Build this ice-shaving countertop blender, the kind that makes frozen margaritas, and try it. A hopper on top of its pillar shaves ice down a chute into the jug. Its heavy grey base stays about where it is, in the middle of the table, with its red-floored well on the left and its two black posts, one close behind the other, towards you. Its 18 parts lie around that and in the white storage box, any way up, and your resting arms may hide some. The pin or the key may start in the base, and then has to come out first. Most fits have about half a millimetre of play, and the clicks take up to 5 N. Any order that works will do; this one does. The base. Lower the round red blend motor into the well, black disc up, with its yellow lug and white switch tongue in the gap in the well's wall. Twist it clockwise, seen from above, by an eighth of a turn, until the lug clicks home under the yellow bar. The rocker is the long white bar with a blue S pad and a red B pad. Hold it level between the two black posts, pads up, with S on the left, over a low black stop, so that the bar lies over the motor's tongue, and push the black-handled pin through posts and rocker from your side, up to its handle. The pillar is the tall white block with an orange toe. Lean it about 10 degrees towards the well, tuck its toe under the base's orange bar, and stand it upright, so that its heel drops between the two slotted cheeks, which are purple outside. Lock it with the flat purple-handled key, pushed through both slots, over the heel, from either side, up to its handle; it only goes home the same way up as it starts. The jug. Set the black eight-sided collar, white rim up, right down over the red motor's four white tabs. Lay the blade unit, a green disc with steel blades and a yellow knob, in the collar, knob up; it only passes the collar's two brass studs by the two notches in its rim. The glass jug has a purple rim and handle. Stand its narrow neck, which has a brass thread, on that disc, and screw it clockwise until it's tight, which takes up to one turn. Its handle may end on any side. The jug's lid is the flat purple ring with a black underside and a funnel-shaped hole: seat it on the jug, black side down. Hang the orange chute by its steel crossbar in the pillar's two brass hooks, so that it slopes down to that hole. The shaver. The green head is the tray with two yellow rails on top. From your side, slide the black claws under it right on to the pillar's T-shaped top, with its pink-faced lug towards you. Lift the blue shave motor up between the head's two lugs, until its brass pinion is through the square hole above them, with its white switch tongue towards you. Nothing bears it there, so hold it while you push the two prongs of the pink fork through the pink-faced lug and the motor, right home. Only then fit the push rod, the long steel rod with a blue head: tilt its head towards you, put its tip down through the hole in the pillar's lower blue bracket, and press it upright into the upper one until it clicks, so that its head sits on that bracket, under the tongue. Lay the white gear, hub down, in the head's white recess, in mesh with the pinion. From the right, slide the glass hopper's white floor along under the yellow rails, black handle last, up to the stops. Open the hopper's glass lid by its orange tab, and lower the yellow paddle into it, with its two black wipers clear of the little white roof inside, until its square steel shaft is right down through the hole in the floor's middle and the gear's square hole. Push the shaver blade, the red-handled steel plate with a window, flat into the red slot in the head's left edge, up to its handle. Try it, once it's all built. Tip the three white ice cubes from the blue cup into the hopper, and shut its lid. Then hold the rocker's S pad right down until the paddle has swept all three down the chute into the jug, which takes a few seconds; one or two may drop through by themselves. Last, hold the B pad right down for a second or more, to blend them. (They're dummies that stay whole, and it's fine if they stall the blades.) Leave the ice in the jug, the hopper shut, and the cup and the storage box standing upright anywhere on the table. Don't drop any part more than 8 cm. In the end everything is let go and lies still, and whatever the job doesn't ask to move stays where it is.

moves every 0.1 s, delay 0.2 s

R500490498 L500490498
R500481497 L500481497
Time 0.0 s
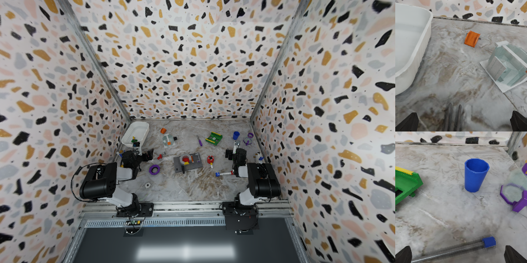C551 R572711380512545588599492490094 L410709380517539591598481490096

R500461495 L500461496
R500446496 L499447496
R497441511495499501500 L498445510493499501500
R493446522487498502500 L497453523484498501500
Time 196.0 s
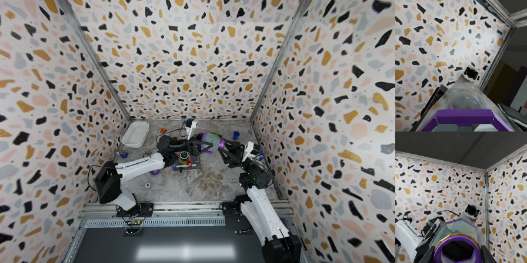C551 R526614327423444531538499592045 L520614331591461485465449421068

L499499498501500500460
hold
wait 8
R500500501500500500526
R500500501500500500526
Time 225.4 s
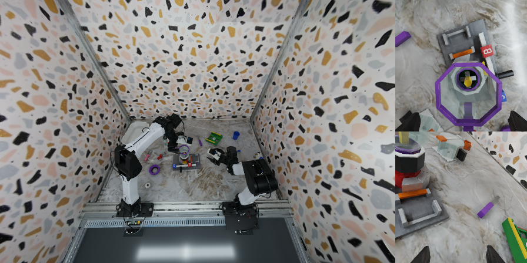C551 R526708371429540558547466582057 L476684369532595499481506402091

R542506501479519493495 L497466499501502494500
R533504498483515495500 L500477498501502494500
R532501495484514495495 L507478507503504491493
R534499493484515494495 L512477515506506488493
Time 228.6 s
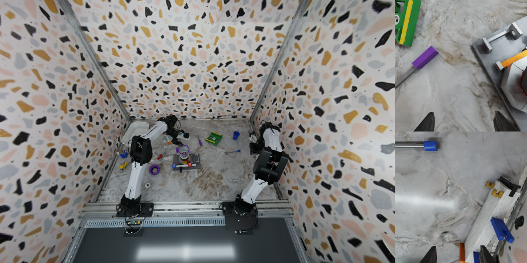C551 R602697362500600496599500512044 L481707393563577488466512407061

R519505464482504499500 L505495497498500496500
R511509473488501500500 L505495497498500496500
R505513479492499500500 L505495497498500496500
R502516481493498501500 L505495497498500496500
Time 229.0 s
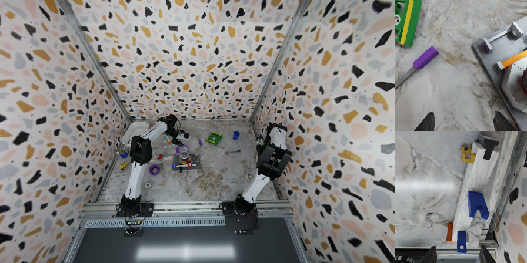C551 R612699354501598480600499502044 L481707393563577488466513407061

R502514485495498500500 L505495497498500496500
R504510488497499500500 L505495497498500496500
R502508489497498500500 L505495497498500496500
R501506489497498500500 L503497498498500497500
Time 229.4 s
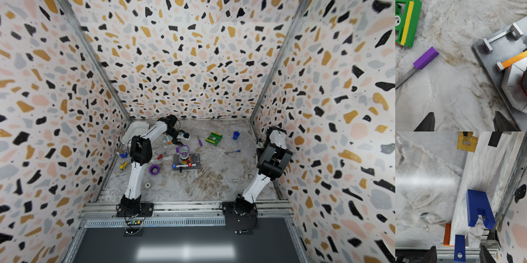C551 R613704351501597476600500502044 L481707393564576488466513407061

R500505490497498500500 L502498499
R500505490497498500500 L501499499
R500504489497499500500
R500502489496499500500
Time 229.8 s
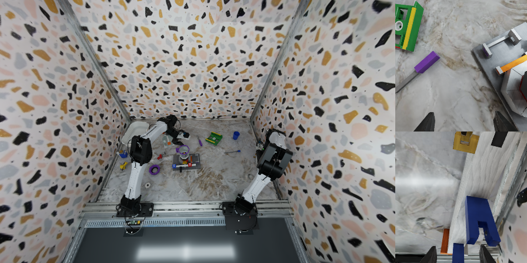C551 R613708350501597476600500502044 L482706392566574487467513407061

R500499490496499500500
R500497491497499500500
R499497490496499500500
R499497489496499500500
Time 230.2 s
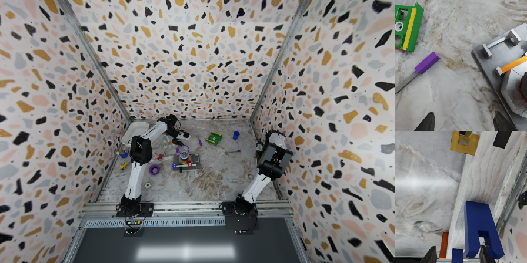C551 R613709350501597476600500502044 L482706392566574487467513407061

R499496489496499500500
R499496489496499500500
R499496489496499500500
R498495489496499500500
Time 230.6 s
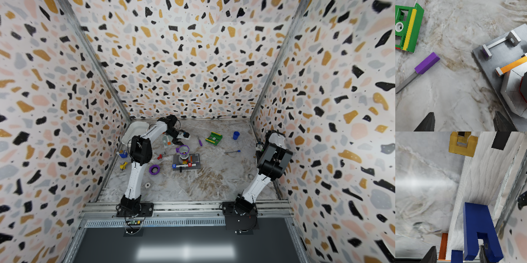C551 R613710350501597477600499502044 L482706392566574486467513407061

R498495489496499500500
R499495489496499500500
R499495489496499500500
R498495489496499501500
R498495489496499501500
R498495489496499501500
R498495489496499501500
R498495489496499501500
R498495490496499501500
R498495492496499500500
R498496494
R499496496
R499497497
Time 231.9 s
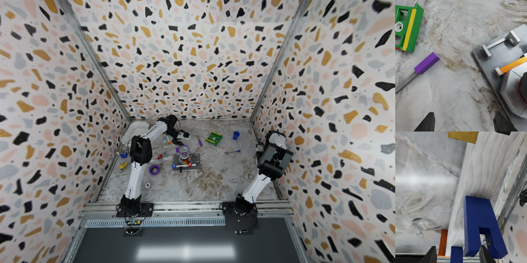C551 R613710348501597474600500503044 L482706392566574486467512407061

R498497498
R498497498
R498497498
R499497498
R500505496501499501500
R502512495
R503515495502498501500
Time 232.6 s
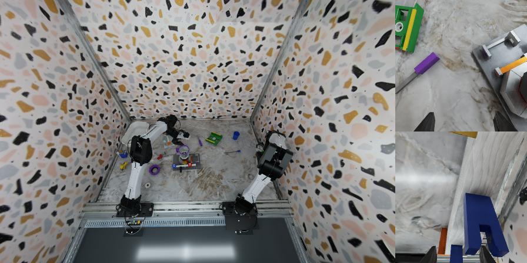C551 R613710347501596473600500503044 L482706392566574486467512407061

R504514500504499500500
R504512503504499499500
R503510504504499499500
R503508504504499499500
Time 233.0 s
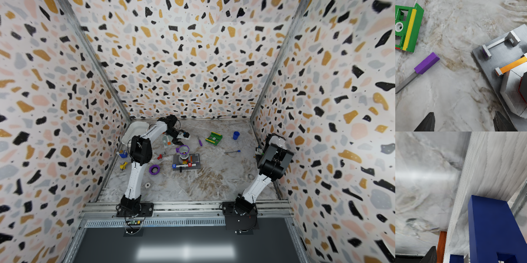C551 R613714344499596471600502504044 L482706392566574486467512407061

R502505504503500499500
R502505504503500499500
R502506504503500499500
R501508502
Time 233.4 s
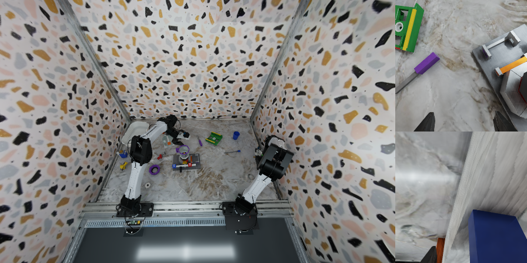C551 R613717344500596472600502505044 L482706392566574486467512407061

R502505502
R502503503
R502501504
R501501504
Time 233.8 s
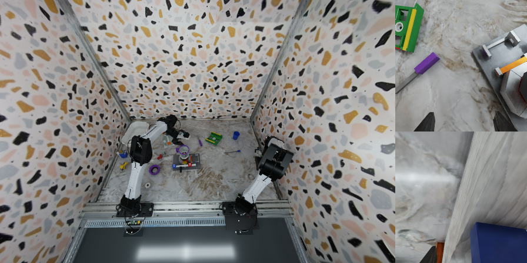C551 R613719343500596473600501505044 L482706392566574486467512407061

R501500503
R501500503
R500500502
R500500502
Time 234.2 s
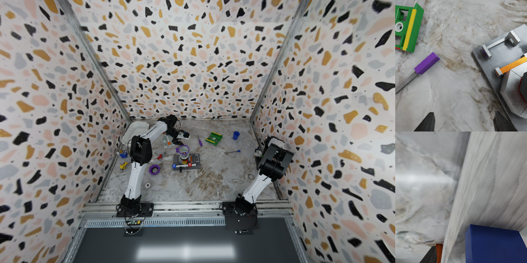C551 R614719344500596474600501505044 L482706392566574486467512407061

R500500502
R501500502
R500500502
hold
R500500501501500500460
R500500501501500500460
R500500501501500501476
R499500501501500500476
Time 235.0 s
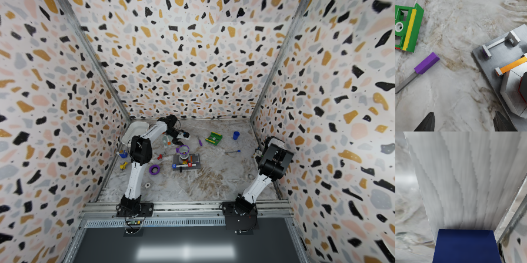C551 R614719344501597474600500505024 L482706392566574486467512407061

R499499502501500500476
R499500501
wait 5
R499491501
R499482501
R495473504
R491465508
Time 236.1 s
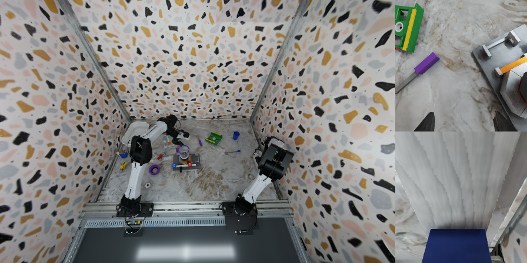C551 R614719344501597474600500505024 L482706392566574486467512407061

R484458514
R476457516502500498490
R468464517504497493490
R464472517507494488490
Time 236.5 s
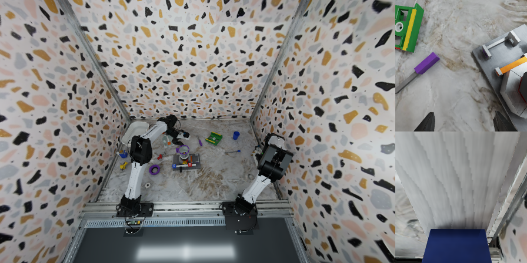C551 R612711346502597475600499506024 L482706392566574486467512407061

R464478517510493484490
R467484516512493481490
R472487518516494480490
R475487520519495480490
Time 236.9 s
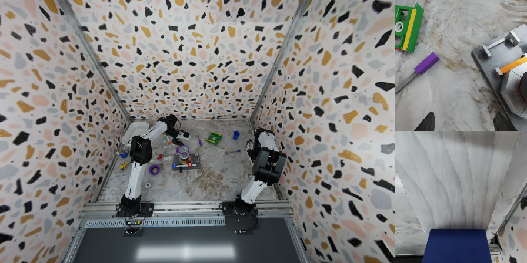C551 R598704352513598482598490517024 L482706392566574486467512407061

R475485521522495482490
R475483523525496483490
R473483523527496485490
R472483522529497486490
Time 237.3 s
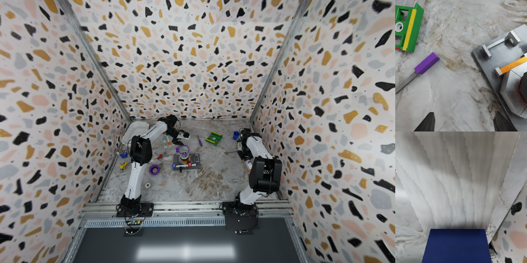C551 R585702354529596499593472526024 L482706392566574486467512407061

R472483523530497489490
R471481524532498491490
R471481527533499494490
R469480529534499497490
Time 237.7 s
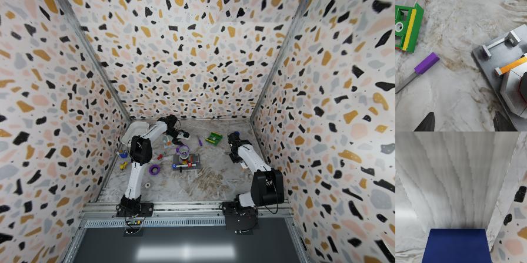C551 R573700354537590522586458529024 L482706392566574486467512407061

R466480532535499500490
R463478535536499502490
R475478532530502503490
R473477534529502505490
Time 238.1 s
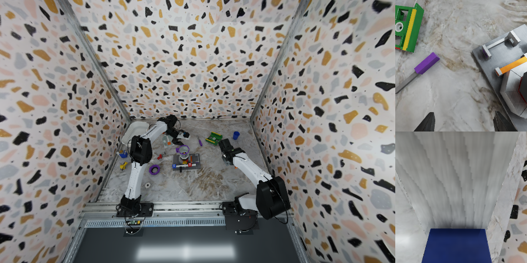C551 R562700357536582545582449527024 L482706392566574486467512407061

R469476536531502507490
R471477532528502506490
R466477532528501509490
R464476533529502510490
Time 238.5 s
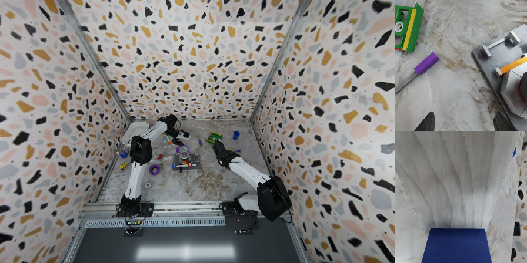C551 R553700361531573561582447522024 L482706392566574486467512407061

R466478529526502510490
R462477527527501512490
R460474526528501514490
R465475523526502513490
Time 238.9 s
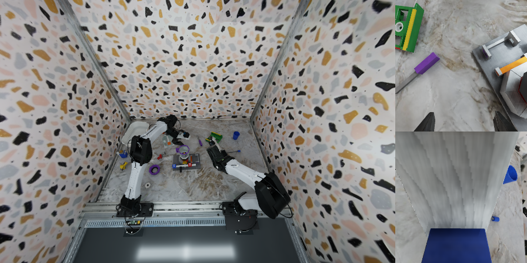C551 R542699366524564573584449518024 L482706392566574486467512407061

R461473520526502516490
R459471517528502519490
R465471515525503517490
R463470511525502520490
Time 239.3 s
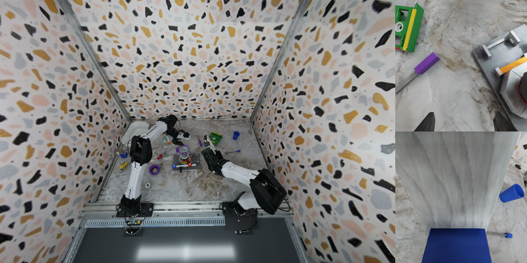C551 R531699368515554583587453516024 L482706392566574486467512407061

R461467508526502523490
R468469507522503521490
R466469502522502523490
R468466499522503525490
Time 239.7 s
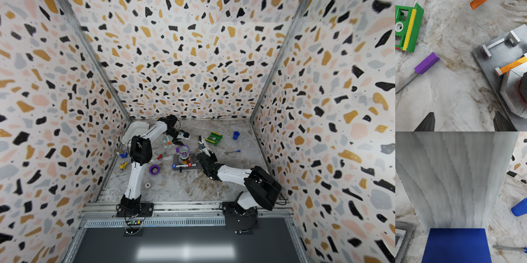C551 R520698367504543590590460515024 L482706392566574486467512407061

R473469499520503523490
R475476500517503522490
R480481502515505520490
R481485502513505519490
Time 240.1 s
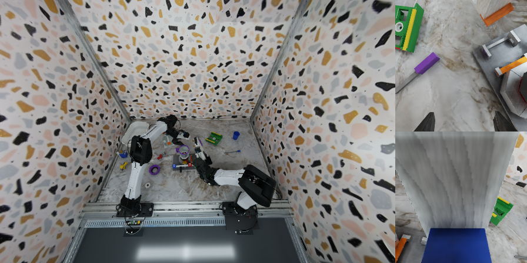C551 R511696365496533594594469515024 L482706392566574486467512407061

R483486501512504517490
R487485503510504516490
R491485505509505514490
R492486505508505513490
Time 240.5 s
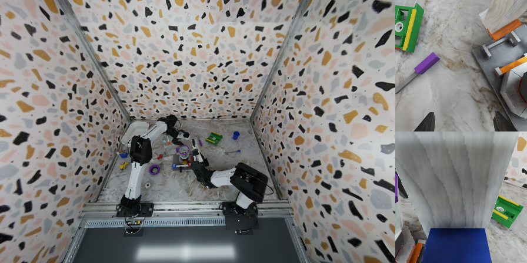C551 R506698364493527596596475514024 L482706392566574486467512407061

R492489505508505512490
R491489505507505511490
R491489505507505511490
R492486505507505511490
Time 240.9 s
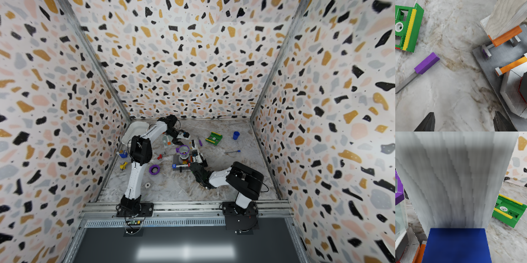C551 R504700364493526596596477514024 L482706392566574486467512407061

R493482506508504512490
R494480506508504512490
R494480506508504512490
R495482506507504510490
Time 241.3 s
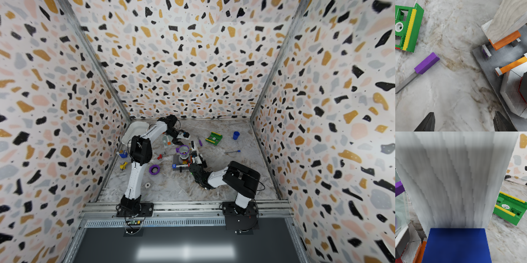C551 R504702363493526596596477513024 L482706392566574486467512407061

R496483505506504510490
R496483505506504509490
R496483505506504509490
R496483505506504509490
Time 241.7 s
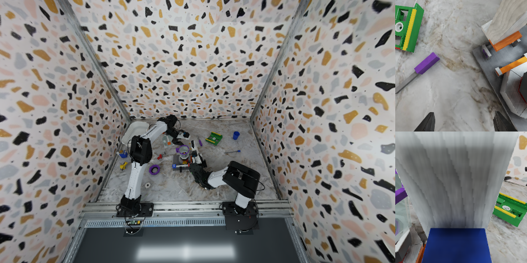C551 R503701363492525597597478513024 L482706392566574486467512407061

R496483505506504509490
R496483505506504509490
R495484505506504509490
R494486504505503508490
R495489503504502506490
R497492502502501505490
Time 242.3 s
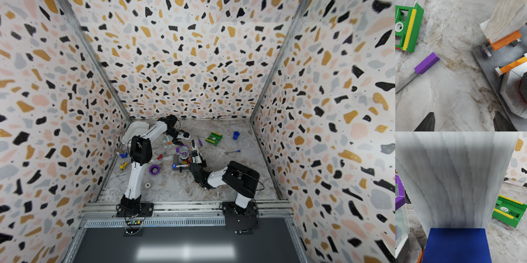C551 R503699364494522597598481510024 L482706392566574486467512407061

R497494502502500504490
R497494502502500504490
R497494502502500503490
R497495502501500503490
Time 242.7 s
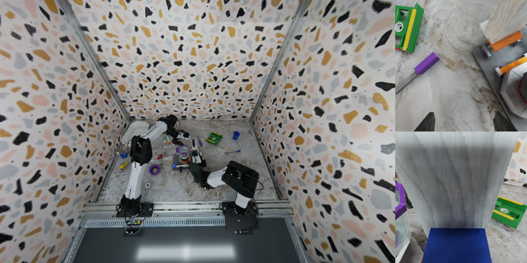C551 R503699364495520598598483509024 L482706392566574486467512407061

R497495502
R497495502
R497495502
R497495502
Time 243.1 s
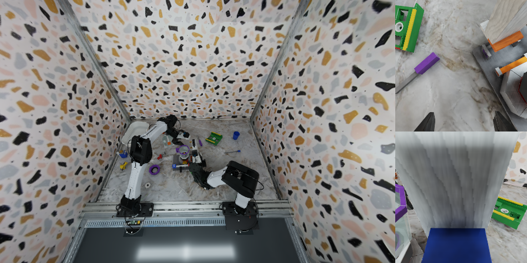C551 R503698364495520598598484509024 L482706392566574486467512407061

R497495502
R497496501
R499498501
hold
hold
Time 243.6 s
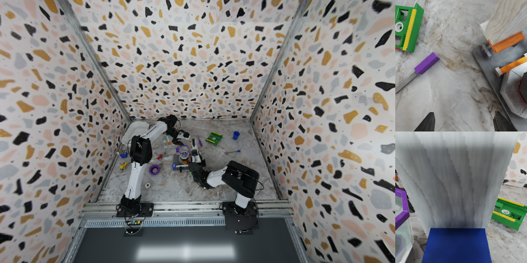C551 R502697365495519598599485508024 L482706392566574486467512407061

R497503500499500501490
R494506500497501501490
R494506500496501500490
R494509499495501499490
R496512498495501498490
